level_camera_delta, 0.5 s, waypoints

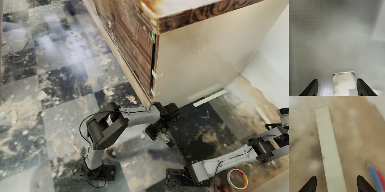R 698 842 360, -2 77 64, 100 -5 8, 62. L 59 840 316, 1 100 1, -77 1 -64, 59. Camera 857, 0 83 55, 100 0 0

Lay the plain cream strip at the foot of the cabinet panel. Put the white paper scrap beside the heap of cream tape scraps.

R494515501498500504501 L490508492498498503501
